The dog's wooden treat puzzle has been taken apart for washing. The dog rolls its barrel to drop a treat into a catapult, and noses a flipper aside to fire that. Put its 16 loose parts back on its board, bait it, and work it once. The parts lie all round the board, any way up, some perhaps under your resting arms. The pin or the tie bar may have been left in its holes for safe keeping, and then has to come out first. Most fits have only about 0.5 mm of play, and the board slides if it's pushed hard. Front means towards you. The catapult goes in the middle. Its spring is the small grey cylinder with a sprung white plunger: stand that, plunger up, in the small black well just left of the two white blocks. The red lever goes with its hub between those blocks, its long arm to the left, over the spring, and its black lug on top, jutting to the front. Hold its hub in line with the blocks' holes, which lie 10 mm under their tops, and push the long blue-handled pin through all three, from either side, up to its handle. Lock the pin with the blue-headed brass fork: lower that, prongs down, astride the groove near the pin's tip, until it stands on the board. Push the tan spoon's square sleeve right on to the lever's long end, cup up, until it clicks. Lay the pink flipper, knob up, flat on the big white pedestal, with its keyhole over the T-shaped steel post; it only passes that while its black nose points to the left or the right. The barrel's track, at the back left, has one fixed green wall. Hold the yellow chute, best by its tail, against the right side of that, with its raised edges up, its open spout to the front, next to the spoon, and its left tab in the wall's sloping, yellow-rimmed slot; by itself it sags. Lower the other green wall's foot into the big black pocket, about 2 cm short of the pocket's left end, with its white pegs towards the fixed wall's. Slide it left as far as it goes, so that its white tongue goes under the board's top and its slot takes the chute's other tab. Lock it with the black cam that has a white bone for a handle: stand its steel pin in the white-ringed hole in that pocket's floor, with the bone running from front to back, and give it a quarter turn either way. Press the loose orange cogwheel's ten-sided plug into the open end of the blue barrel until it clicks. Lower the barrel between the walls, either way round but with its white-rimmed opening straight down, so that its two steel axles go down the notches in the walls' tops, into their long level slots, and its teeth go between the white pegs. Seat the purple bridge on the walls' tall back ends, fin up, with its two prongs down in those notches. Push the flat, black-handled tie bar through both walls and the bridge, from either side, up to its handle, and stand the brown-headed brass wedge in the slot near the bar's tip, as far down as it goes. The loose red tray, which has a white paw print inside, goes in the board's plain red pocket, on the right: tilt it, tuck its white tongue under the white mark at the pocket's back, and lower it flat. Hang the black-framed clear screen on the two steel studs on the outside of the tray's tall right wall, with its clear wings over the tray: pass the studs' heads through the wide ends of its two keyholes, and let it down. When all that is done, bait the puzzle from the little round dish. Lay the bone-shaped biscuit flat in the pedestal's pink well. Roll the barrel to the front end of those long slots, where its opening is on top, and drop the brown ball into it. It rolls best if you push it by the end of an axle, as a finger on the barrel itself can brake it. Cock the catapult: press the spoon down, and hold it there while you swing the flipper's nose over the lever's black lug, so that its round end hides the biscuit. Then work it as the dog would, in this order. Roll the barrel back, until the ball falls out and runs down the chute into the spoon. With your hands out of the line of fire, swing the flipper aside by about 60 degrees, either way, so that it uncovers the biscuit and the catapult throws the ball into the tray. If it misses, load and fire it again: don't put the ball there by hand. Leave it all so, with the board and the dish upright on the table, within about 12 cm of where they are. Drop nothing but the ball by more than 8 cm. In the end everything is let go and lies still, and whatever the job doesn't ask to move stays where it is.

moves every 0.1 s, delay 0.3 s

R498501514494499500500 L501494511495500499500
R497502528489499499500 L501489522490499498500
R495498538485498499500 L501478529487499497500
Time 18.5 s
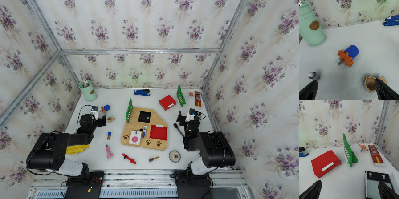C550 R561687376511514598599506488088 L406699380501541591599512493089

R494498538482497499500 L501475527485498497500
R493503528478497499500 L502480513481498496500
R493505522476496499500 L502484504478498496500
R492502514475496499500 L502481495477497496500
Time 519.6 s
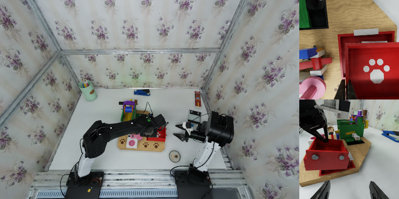C550 R540704351407513535536501593060 L496706345502596529599501489004

R500497500 L491505504503498505497
R500497500 L490505504503498505497
R500497500 L491505504503498504497
R500497500 L491505504503498505497
R500497500 L491505504502498505497
R500497500 L490505504502498505497
R500497500 L491505504502498504497
R500497500 L491504504503498504497
R500497500 L491504504503498504497
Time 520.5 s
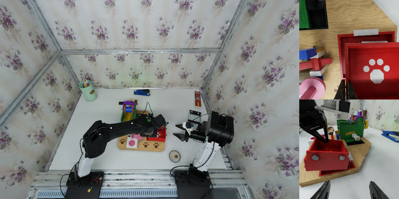C550 R540704351407513535536501593060 L496706345502596529599501489004

R500497500 L491504504503498504497
R500497500 L491504504503498504497
R500497500 L491504504503498504497
R500497500 L492503503502498504497
R500497500 L494502502502498503497
R500497500 L496501502
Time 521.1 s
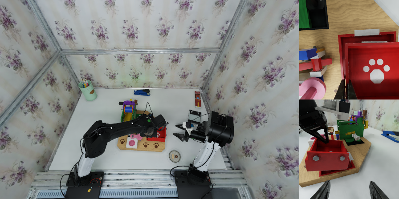C550 R540704351407513535536501593060 L495707345501595530599503489004

R500497500 L497501501
R500497500 L497502500
R500497500 L497502500
R500497500 L497502499
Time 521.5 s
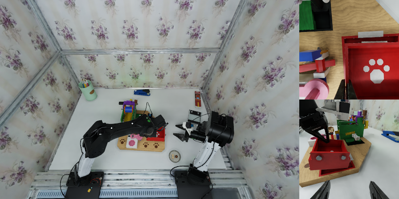C550 R540704351407513535536501593060 L494707346499595531599504490004

R500497500 L497502499
R500497500 L497502500
R500497500 L496502501
R500497499 L496504501
R500497500 L496506501
R500497500 L497507501
R500497499 L498507501
R500497499 L498506502
R500497500 L498505502
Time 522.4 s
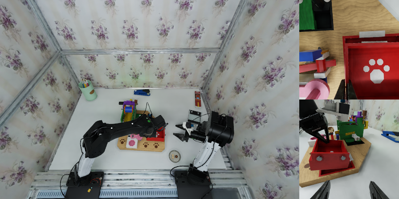C550 R540704351407513535536501593060 L494707345498595531599505490004

R500497499 L498504502
R500497499 L498503502
R500497499 L497503501
R499497500 L498503501
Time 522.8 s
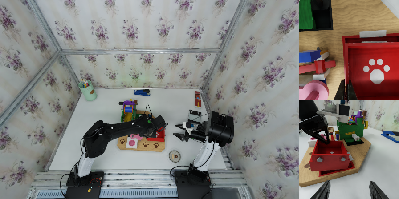C550 R540704351407513535536501593060 L494708346499595531599505490004

R499498500 L498502501
R500498500 L497502501
R500497500 L497502501
R499497500 L498502501
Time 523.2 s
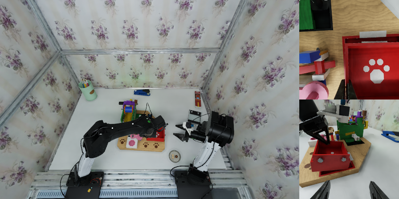C550 R540704351407513536536502593060 L494708346499595532599505491004

R499497500 L498502501
R500497500 L498502501
R499497499 L498502501
R499497499 L498502501
R499497500 L498502501
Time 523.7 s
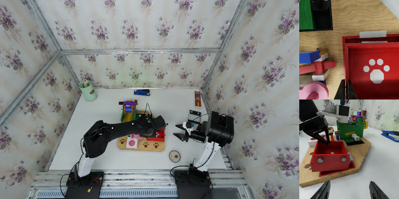C550 R540704351407513536536502593060 L494708346499595532599505491004

R499497500 L498502501
R500497500 L498502500
R500497500 L498502500
R499497500 L498502500
R499497499 L498502500
R499497500 L498502500
R499497500 L498502499
R499497499 L498502500
R500497499 L498502500
R499497499 L498502499
R499497499 L498498499
R499497500 L498495499
R500497500 L497496499
R500497500 L497497500
R499497500 L497497500
R499497500 L497497500
R500497500 L497497500
R499497500 L498497499
R499497500 L500496498
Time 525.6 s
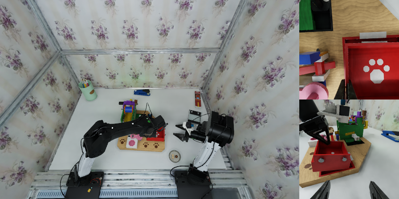C550 R540704351407513536536502593060 L494708346498595532599505491004

R499497500 L502496498
R500497500 L502496498
R500497499 L502496498
R499497499 L502496498
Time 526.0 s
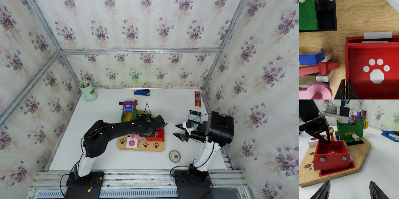C550 R540704351407513536536502593060 L492709346496595531599507492004

R499497500 L502496498
R500497500 L502496498
R500497500 L502496498
R500497500 L502496498
R499497500 L502496499
R499497500 L503496499
R500497500 L503496499
R500497500 L503496499
R500497500 L502496499
R499498500 L503496500
R499497500 L502496500
R500497500 L502496500
R499497500 L502496500
R499497500 L503496500
R500497500 L503496500
R500497499 L502496500
R499497500 L503498500
R499497500 L504500499
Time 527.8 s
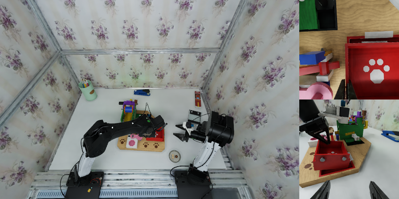C550 R540704351407513536536502593060 L492709346496595531599507492004

R500497500 L506501499
R500497500 L507501500501500497497
R499497500 L508501501501500497497
R499497500 L508502500501500497497
R500497500 L507502500
R500497500 L507504499
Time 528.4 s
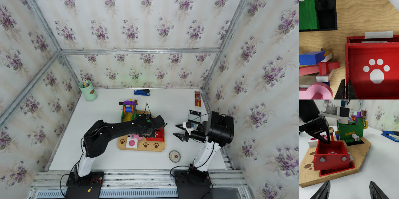C550 R540704351407513536536502593060 L492709346496595531599506492004

R499497500 L506505499
R499497500 L505506499500500499497
R500497500 L505506499
R500497500 L504505499
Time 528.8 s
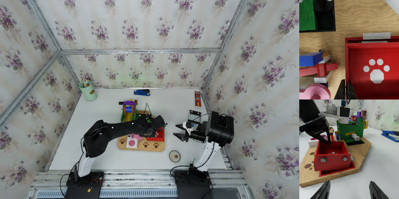C550 R540704351407513536536502593060 L493709347497595532600505492004

R499497500 L504505499
R500497500 L504505499
R500497500 L504505499
R500497500 L504505499
R499497500 L504505499
R500497500 L504505499
R500497500 L504505499
R500497500 L503505499
R499497500 L502505499
R499497500 L501505499
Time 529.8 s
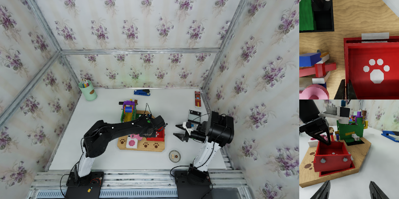C550 R540704351407513536536502593060 L494709347498595532600505492004

R500497500 L501504499
R500497500 L501504500
R499497500 L501503500
R499497500 L501503500
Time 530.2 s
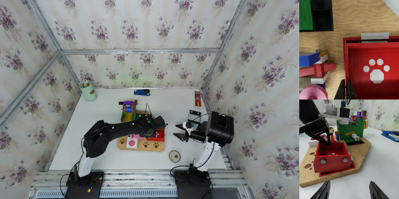C550 R540704351407513536536502593060 L494710346498595532600505492004

R500497500 L501503500
R500497500 L501503500
R499497500 L501502500
R499497500 L501502500
R500498500 L501501500
R500497500
R500497500 L501501500
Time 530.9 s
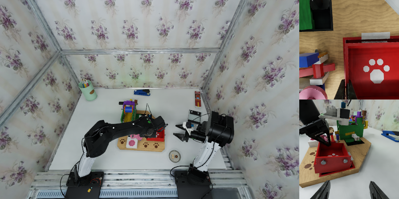C550 R540704351407513536536502593060 L494710346498595532600505492004

R499497500 L501501500
R499497500 L501501499
R500497500 L499503500500500499497
R500497500 L497505501501499498497
R499497500 L496507500501499497497
R499497500 L496508500501499496497
R499497500 L496506503501499497497
R500498500 L497504506502499498497
R500497500 L498503508
